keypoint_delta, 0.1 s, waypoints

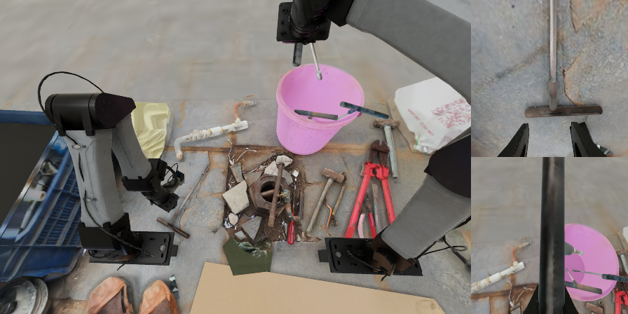R 144 257 481, 19 58 79, 98 -9 -18, 18. L -297 748 193, -1 100 0, 88 0 -48, 44. Camera 863, -4 88 47, 100 4 0

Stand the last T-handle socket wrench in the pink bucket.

R501503501515498497481501504 L501504500495499498503500493
